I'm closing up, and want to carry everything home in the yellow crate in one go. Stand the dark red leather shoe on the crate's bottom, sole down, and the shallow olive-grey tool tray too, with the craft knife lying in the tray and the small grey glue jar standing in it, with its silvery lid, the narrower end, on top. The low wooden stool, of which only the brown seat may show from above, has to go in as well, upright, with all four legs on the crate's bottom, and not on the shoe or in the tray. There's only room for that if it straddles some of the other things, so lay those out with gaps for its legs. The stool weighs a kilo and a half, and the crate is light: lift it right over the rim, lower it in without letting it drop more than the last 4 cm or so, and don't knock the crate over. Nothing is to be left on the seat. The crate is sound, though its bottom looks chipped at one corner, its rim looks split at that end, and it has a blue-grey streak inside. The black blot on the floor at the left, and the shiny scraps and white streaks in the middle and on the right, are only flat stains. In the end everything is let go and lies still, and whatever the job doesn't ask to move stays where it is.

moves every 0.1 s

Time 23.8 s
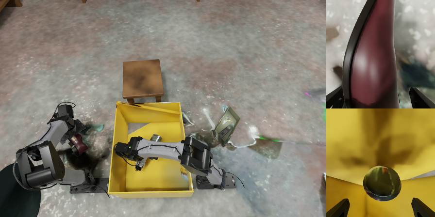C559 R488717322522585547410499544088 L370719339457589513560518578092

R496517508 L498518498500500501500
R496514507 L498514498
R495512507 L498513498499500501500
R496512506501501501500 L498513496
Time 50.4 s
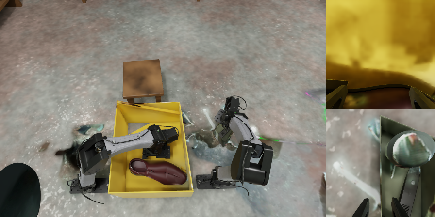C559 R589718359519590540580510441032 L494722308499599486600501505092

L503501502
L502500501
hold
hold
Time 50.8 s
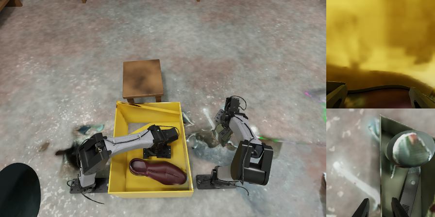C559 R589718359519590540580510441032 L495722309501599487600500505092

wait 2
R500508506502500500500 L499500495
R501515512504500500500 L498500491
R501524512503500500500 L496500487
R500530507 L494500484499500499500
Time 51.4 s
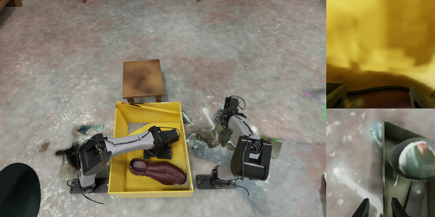C559 R590721363519588543580511441032 L495722309500599489600500505092

R499531502 L492499479
R499529500499499501500 L491497474497500500500
R498524499 L490497471496501501500
R498521497498499501500 L492496472496500500500
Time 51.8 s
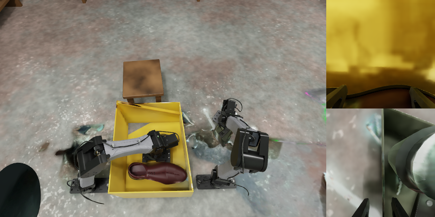C559 R590730364519589542580510441032 L494724305500600492600501504092

R498515495 L493494472495500498500
R498510494 L491494470495501499500
R498508493 L491494472494502500500
R498508492 L491495475493502500500
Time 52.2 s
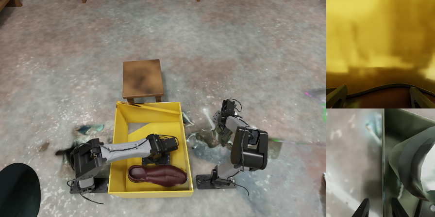C559 R590731365519589542580511441032 L494723302501600494600499503092

R498508492 L489495479493502501500
R497508492 L487495479492502502500
R498507493 L486492485492502503500
R498504496 L486488491491502504500
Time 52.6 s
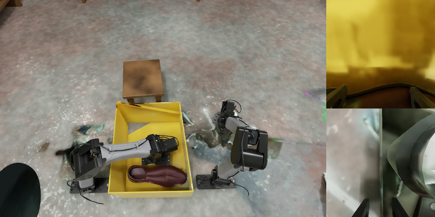C559 R590732363519589541580510441032 L494723302501600494600499503092

R498503498500500501468 L486479495491502505500
R498501499500500501468 L487472498491502505500
R499501499500500501489 L488475499493501504500
L490480502494500503500
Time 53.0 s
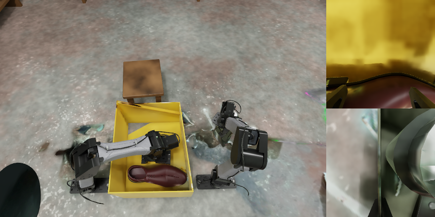C559 R590733363520589541580509441003 L494717303500600491600500502092

L490485501495500502500
L494485502495500501500
L495487502496500500500
L496487501496500500500
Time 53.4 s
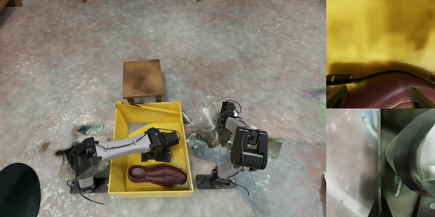C559 R590733363520589541580509441003 L494713304500600491600500502092

L496488501496501500500
L496488501496500500500
L497488502496500500500
L495492501496500501500
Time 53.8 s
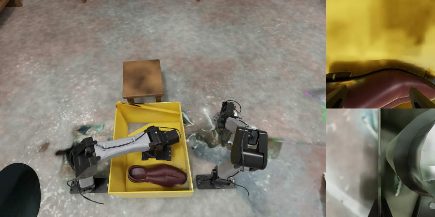C559 R590733363520589541580509441003 L495711305501600491600499502092

L494495499496500501500
L493497498495500502500
L493498498495500502500
L493498498495500501500
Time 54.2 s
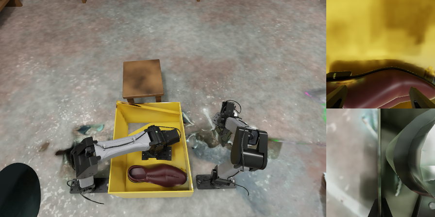C559 R590733363520589541580509441003 L495710305501600491600499502092

L494497498496500501500
L495497499497501501500
L496497498
L499498498
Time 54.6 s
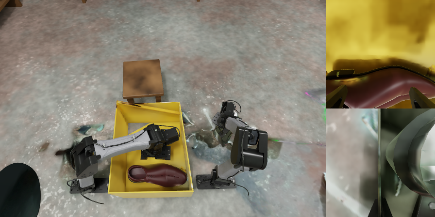C559 R590733363520589541580509441003 L494710305500599488600500502092

hold
hold
hold
hold
R495490494497498501498 L498485509500500498500
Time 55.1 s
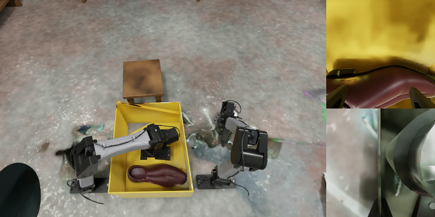C559 R590733363520589541580509441003 L494709305500599487600500501092

R492480488493496502498 L495471518499501496500
R485466490493493502498 L493458533502497488500
R480454495494489502498 L490454541504494483500
R476446500497486501498 L484453542506492478500
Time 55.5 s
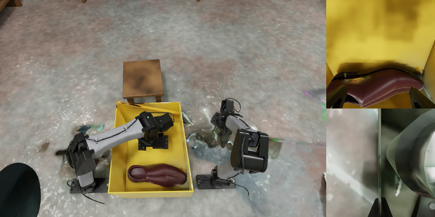C559 R585729359511594533583509446003 L491700317510599488599491508092

R476440507502485499498 L485448543509492473500
R477435510505485498498 L486448542511492470500
R477434510506484498498 L487454541512492470500
R477436507505484498498 L488459540512492470500
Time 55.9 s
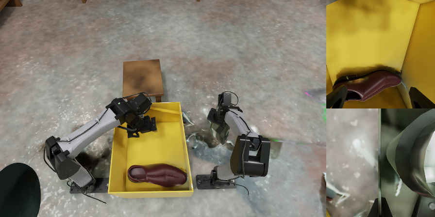C559 R575717360503594533591512459003 L482685331535594499592466520092

R477437504505484498498 L490460542513493469500
R475437501506484498498 L490457543515494468500
R475436499506484498498 L489453544517494467500
R475435498507483498498 L487451544518495467500
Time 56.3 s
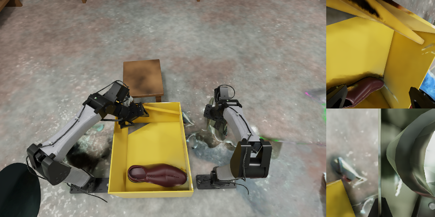C559 R566706360495595531596513475003 L473676344557581512576442529092

R475435497508483498498 L486448544519495467500
R475436496509483499498 L482446544520496467500
R475436494509483499498 L479445543521497467500
R474436493509483500498 L474444541523498468493
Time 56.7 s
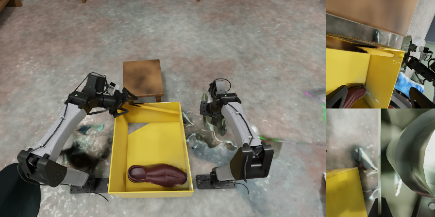C559 R557695359489594531599515491003 L462667359575561528553421529090

R474436493510483500498 L471444540524499469493
R473438492510482500498 L467451539524500471492
R472441490510482500498 L465457538523501473495
R470444489510481500498 L466472537520504476493
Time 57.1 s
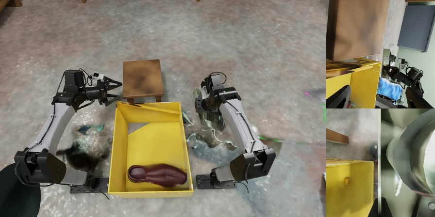C559 R547683358481593532598517510003 L448657372584534542528406520080

R469447489510481500498 L469486537518506480495
R468451488510480500498 L474501534515508483494
R467455489510480500498 L478508530514508486500
R466460488509480500498 L483512526514509489493
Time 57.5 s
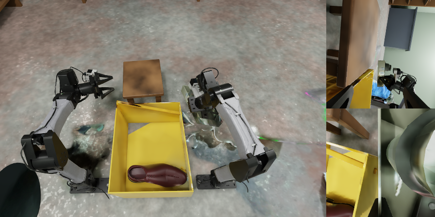C559 R535673354474591531594517530003 L437662385589517543512402515073

R465462488509479500498 L487514523514509491495
R464464487510479501498 L493518521513509493495
R463465487511479501498 L497521519512509494500
R462467486511479502498 L504522517511509495500
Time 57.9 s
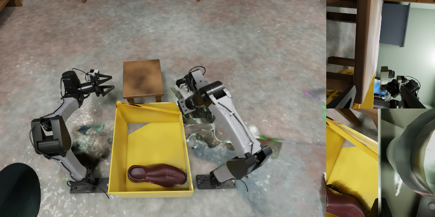C559 R522668349468591526585516551003 L434673394592508538504401511067

R461468486511479502498 L508521516510509495500
R461470487511479503498 L515519516509509496500
R460471487511479503498 L523517516509509497500
R459473487511479504498 L521503510511507498500
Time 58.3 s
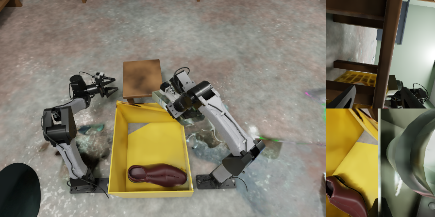C559 R509666344463590521571514569003 L435685401594503534499401514067

R458474487511479504498 L519492502511506499500
R458477486512479505498 L512485497511504500500
R458478485512478505498 L508485497510503501500
R459481484513477506498 L508488497509502501500
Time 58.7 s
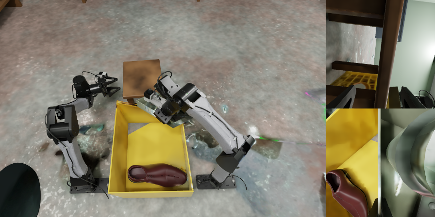C559 R497667338460591514557512581003 L437685402595502531498401511067

R457481486513476507498 L507489497508502501500
R460487485513475507498 L507490497508502501500
R461491485513475508498 L506491498507502501500
R474499486511478506498 L504493498505501501500
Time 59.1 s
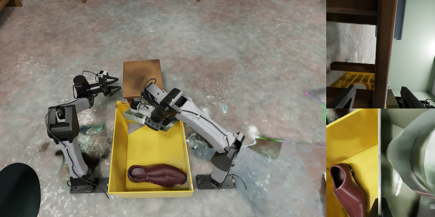C559 R486671330459591506533509594003 L439683401596501529499400507067

R485509486508481504498 L501495499503500500500
R493504494507488503498 L500496500
R494489501508493506498 L500497500
R491475506509496510498
